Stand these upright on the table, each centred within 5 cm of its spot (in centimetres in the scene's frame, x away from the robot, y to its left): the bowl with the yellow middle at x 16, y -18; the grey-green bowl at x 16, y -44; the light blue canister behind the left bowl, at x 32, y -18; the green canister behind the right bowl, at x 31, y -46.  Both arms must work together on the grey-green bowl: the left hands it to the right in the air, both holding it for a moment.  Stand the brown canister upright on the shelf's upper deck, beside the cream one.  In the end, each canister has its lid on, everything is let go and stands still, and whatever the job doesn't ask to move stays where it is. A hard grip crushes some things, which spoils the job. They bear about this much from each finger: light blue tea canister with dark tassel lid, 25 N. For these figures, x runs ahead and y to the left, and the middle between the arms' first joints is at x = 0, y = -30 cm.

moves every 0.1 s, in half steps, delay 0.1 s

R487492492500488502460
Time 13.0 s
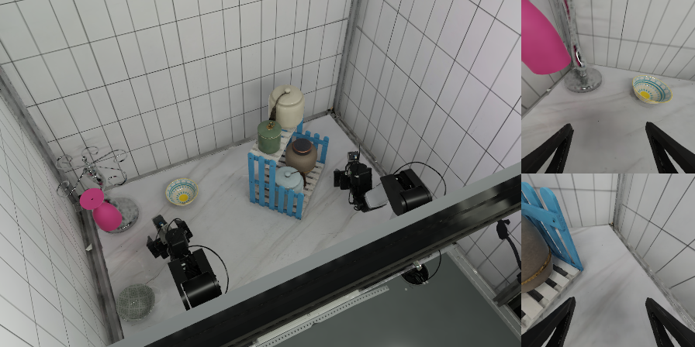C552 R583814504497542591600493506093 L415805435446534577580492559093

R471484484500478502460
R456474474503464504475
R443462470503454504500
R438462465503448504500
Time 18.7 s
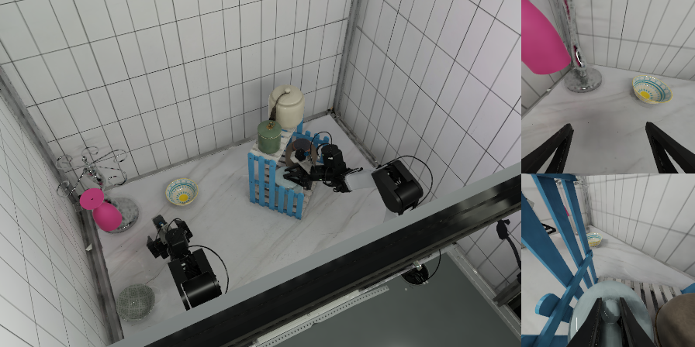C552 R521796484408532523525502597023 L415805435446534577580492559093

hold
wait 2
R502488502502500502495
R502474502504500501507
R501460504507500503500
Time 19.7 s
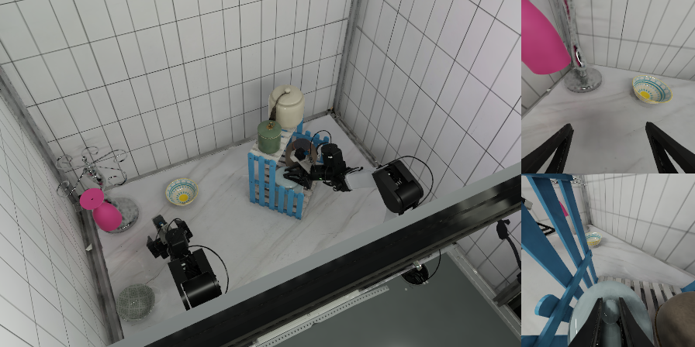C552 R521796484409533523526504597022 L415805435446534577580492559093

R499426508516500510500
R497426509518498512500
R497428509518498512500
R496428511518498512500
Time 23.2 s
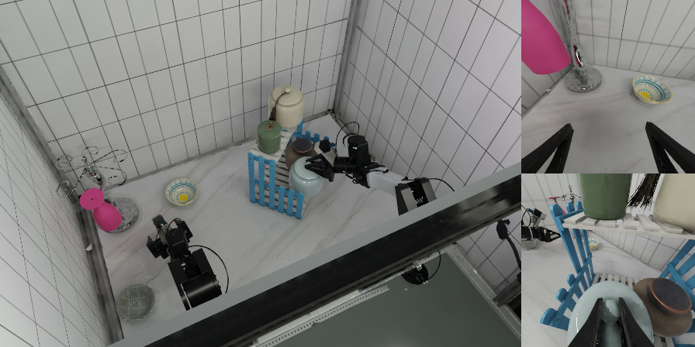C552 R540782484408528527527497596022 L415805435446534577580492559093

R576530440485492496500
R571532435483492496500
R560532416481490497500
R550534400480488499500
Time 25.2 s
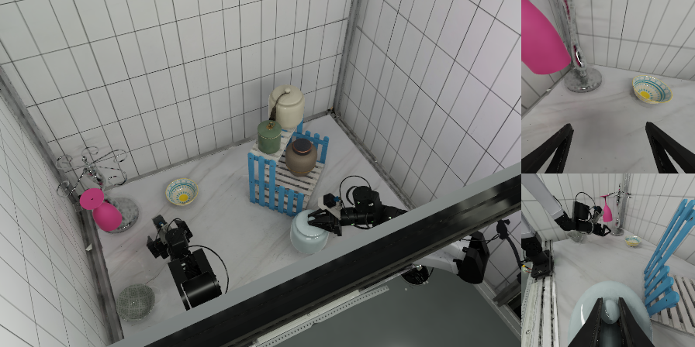C552 R536783427406532510511500599022 L415805435446534577580492559093

R418502534501528504500
R414486531503524510500
R411466529504520516500
R406452532505518519500
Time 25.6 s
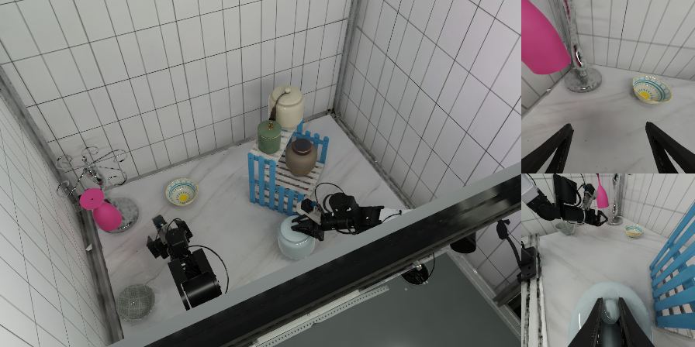C552 R524792428410541514515501599022 L415805435446534577580492559093

R404450532505516521500
R403458529505514518500
R405468526502514516500
R407474524502512514500
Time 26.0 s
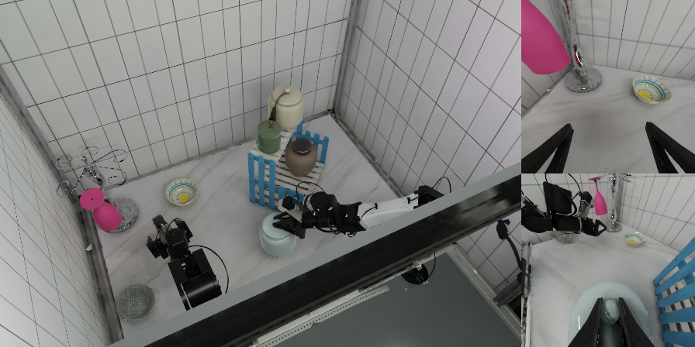C552 R509790430409538516517500598022 L415805435446534577580492559093

R408476524502512512500
R408480524502512512500
R408482522501512510500
R410486521501512510500
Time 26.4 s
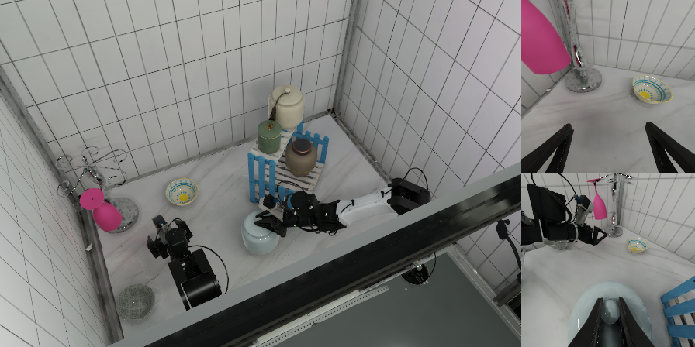C552 R494790432408536517518500598022 L415805435446534577580492559093

R412496521501512508500
R416502521501512508500
R424508519501510506500
R446504516499510506500
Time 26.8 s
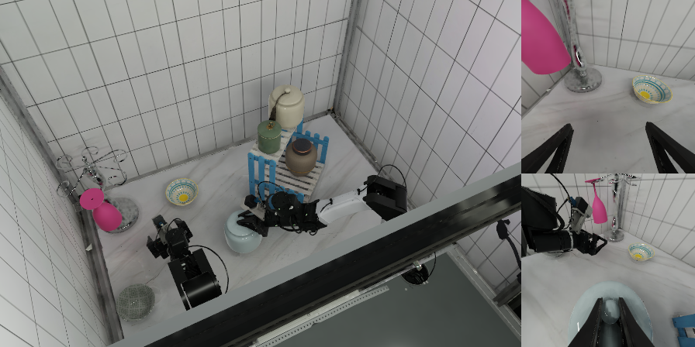C552 R480792433408535517518499598022 L415805435446534577580492559093

R466510515499510506500
R478514513499510506500
R482520513501510506500
R486516512501510506500
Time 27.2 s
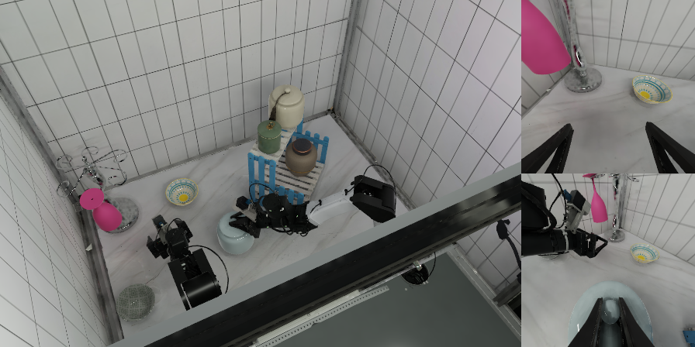C552 R474796434408536517518500598022 L415805435446534577580492559093

R490510512501510506500
R494504511501510508500
R496506511501510508500
R498514510501510506500
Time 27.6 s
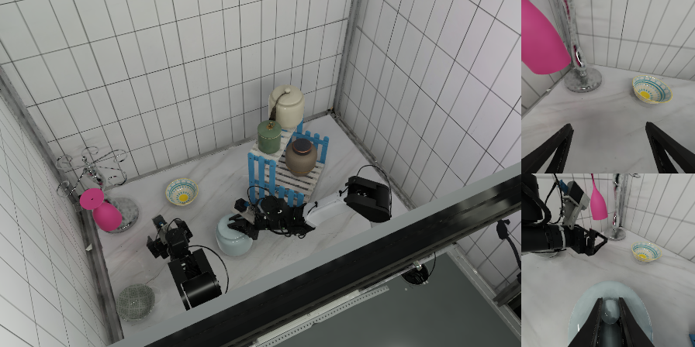C552 R473798434408535517518500598022 L415805435446534577580492559093

R499522510501510504500
R503526510500510502500
R505524509500510500500
R507520507500510500500
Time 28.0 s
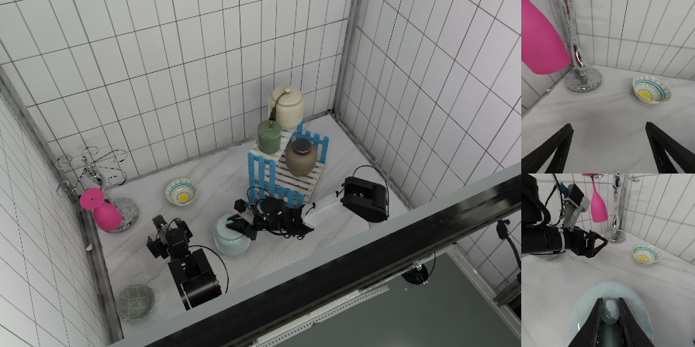C552 R472799434407532517518500598022 L415805435446534577580492559093

R507518507500510498500
R509520509498510498500
R509522509498510498500
R509520509498510498500
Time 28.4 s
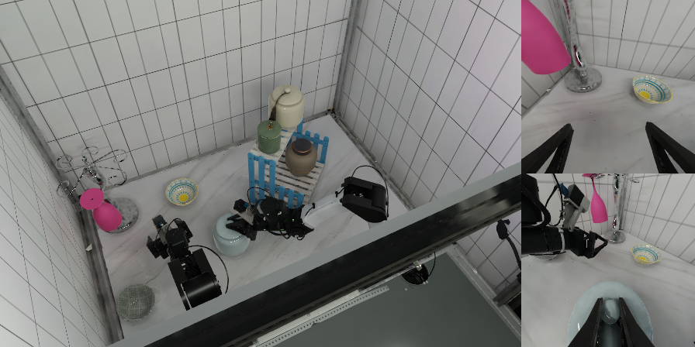C552 R472799434407532517518500598022 L415805435446534577580492559093

R507520507500510498500
R505514505500506498500
R503508504
R504508501
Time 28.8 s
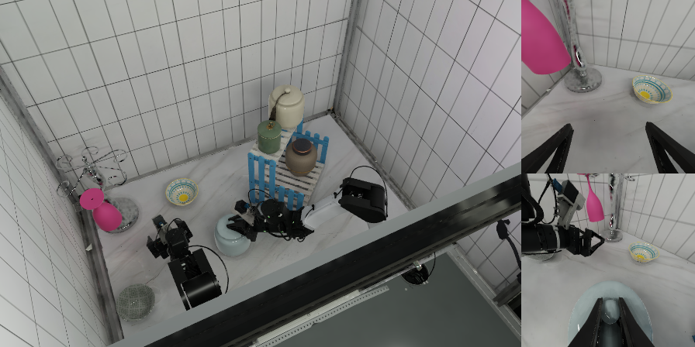C552 R472800435407532521522500598022 L415805435446534577580492559093

R502508502
R502506502
R502506500
R502506500
R502506500
R502506500
R502506500
R502506500
R502506500500500498514
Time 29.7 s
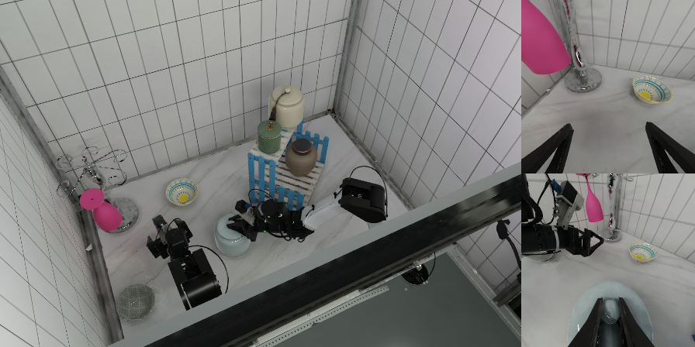C552 R472800435407531521522500597022 L415805435446534577580492559093

R502506500500500498514
R502508500499500496510
R506518499499500492500
R506520499499500490500
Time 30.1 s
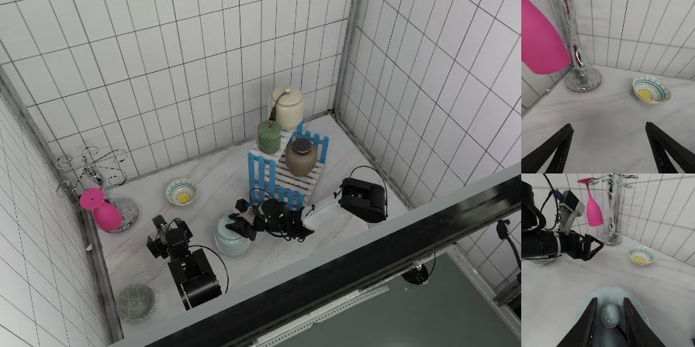C552 R472798435407528522523500597036 L415805435446534577580492559093

R506520499499500490500
R510496497499500492540
R516468496499500494540
R529420502499504496539
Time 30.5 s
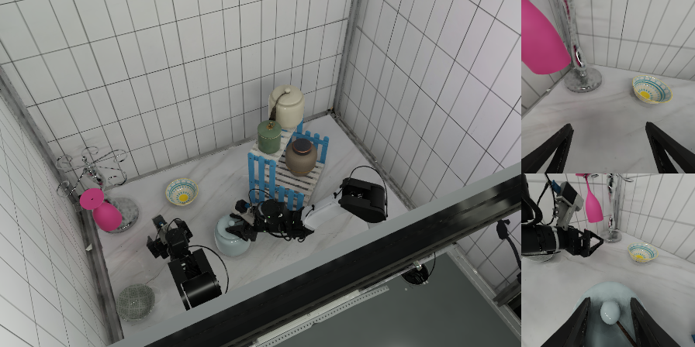C552 R473800435408532521523500597064 L415805435446534577580492559093

R538376509500508500518
R550356527498518500510
R559358542497526496500
R571382556495534491500
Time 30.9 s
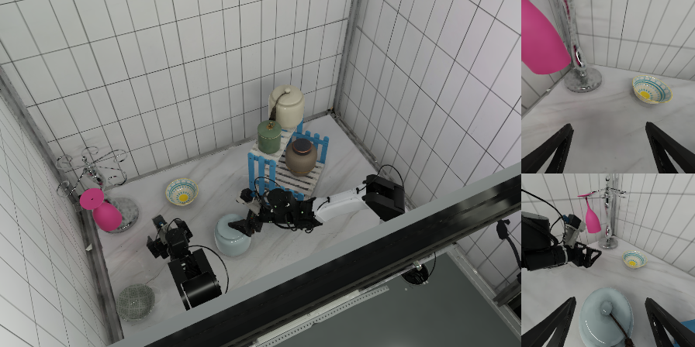C552 R478781436408530525526500596092 L415805435446534577580492559093

R578402565492540485500
R586418574489544483500
R590420578489544483500
R588434574490540485500
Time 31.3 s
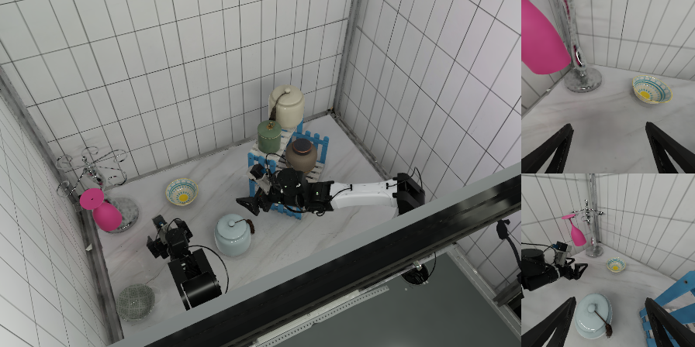C552 R487761445414532540543500590092 L415805435446534577580492559093

R583446569490538487500
R578464563490534487500
R576472562490532489500
R574470562493532491500
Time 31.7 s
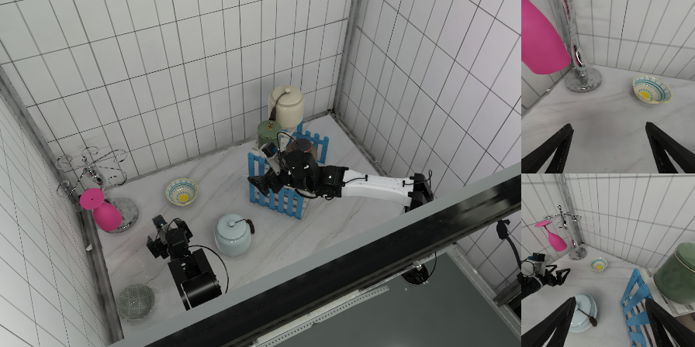C552 R498751456424537554558500581092 L415805435446534577580492559093

R574466560493530493500
R567464555495528497500
R559468546496524499500
R552474537496520499500
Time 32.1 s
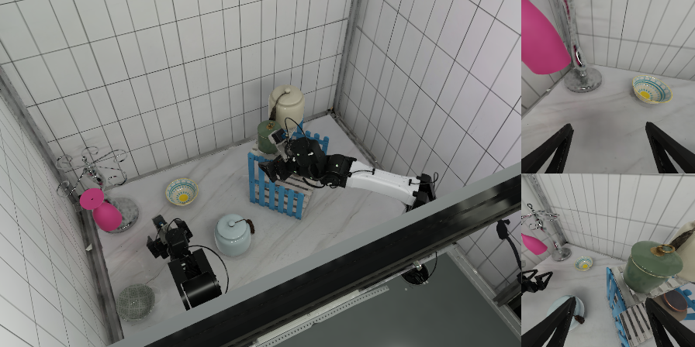C552 R507747465435541564569498572092 L415805435446534577580492559093

R543476530496516501500
R531480520496512503500
R527480516498510502500
R524480513498508502500
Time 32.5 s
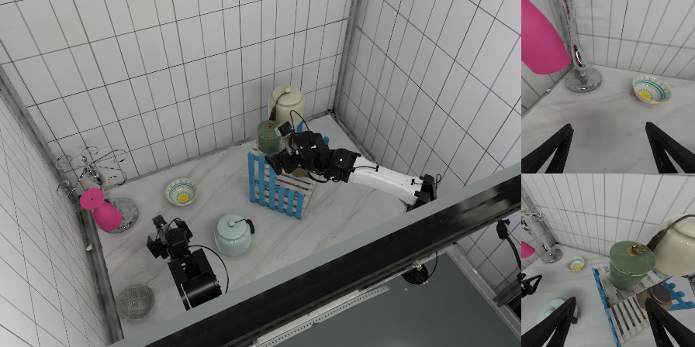C552 R511746470440543567574498567092 L415805435446534577580492559093

R525474517499510504500
R525474517499510504500
R523476517499510504500
R523478517499510504500
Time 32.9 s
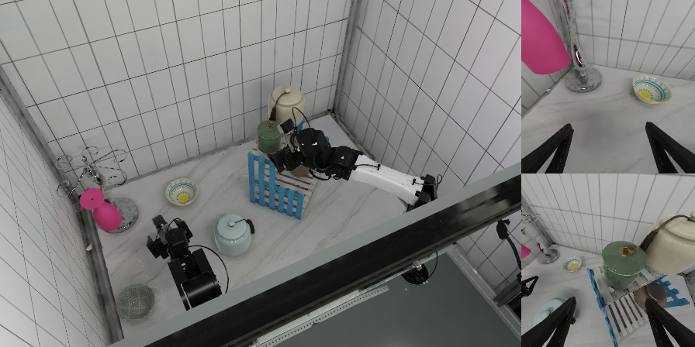C552 R514745472442544569576498565092 L415805435446534577580492559093

R520482513499508504500
R516484510501506504500
R511486506501506504500
R511484504501504504500
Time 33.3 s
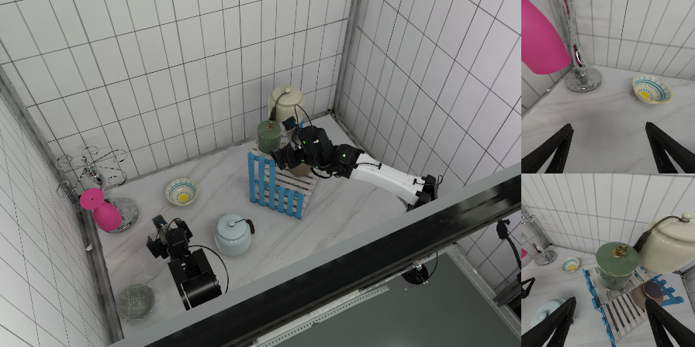C552 R515744473444544570577498564092 L415805435446534577580492559093

R511484504
R509484503
R509484503
R506486501
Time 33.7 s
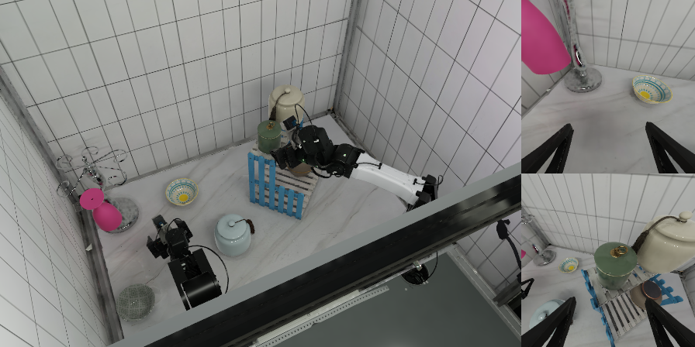C552 R516744474444544570578498563092 L415805435446534577580492559093

R504492501
R502496500
hold
hold
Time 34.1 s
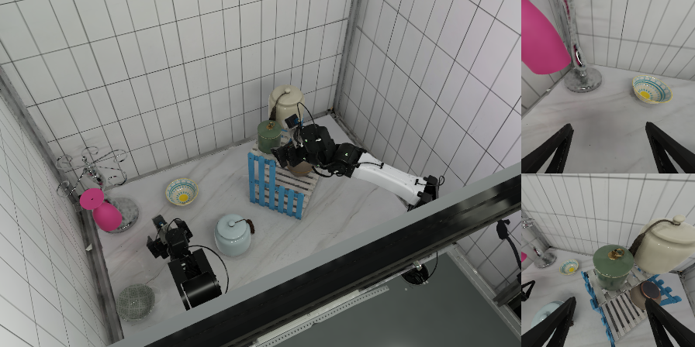C552 R516742474444543571578499562092 L415805435446534577580492559093

hold
R488506518
R479510535
R464520554
R445536563
R434546562500494498500
R432544559500492500500
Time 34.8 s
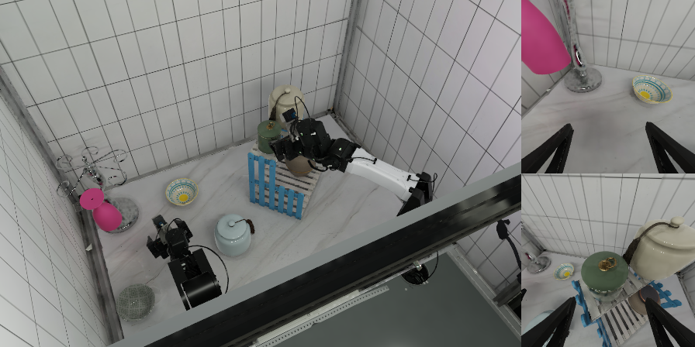C552 R514745482447544573581500559092 L415805435446534577580492559093

R441530549502492502500
R449518540503492504500
R456512533505492503500
R458514530504492501500
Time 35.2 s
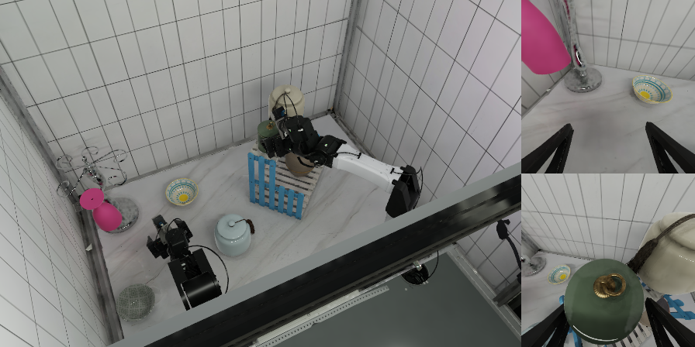C552 R508750490447545572581500559092 L415805435446534577580492559093

R465516521502492500500
R472516514502492500500
R477514507502492500500
R481510505502494500500
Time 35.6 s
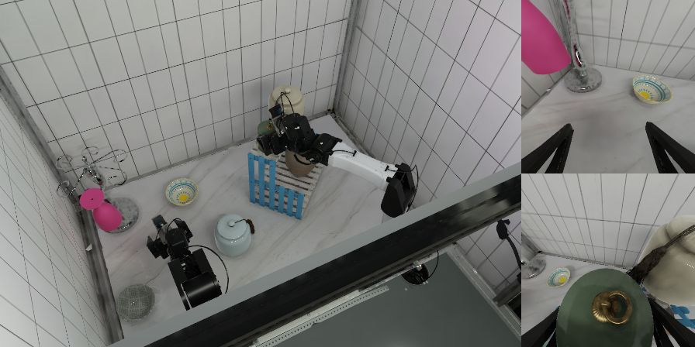C552 R505750492446544572580500560092 L415805435446534577580492559093

R481512505502494500495
R482514505502494498495
R484514502500494498490
R488514502500496498490
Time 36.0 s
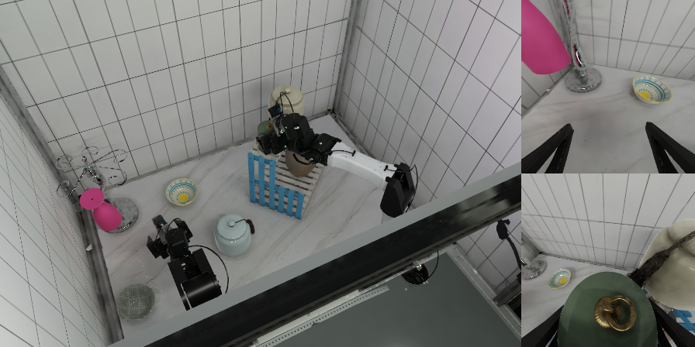C552 R504750493445543572579500561087 L415805435446534577580492559093

R494508501500498498490
R498502500500500500490
R500502500500500500490
R500502500500500500495
